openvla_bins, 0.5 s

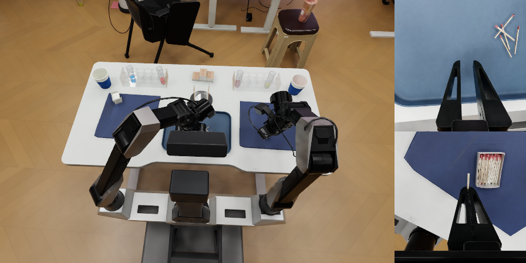R 282 6 945, -14 29 95, 83 -50 27, 1. L -21 -6 959, 7 11 99, 99 11 -8, 14. Camera 909, 1 -47 -88

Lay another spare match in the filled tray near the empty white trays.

128 128 128 128 128 128 0 164 136 125 132 129 124 40
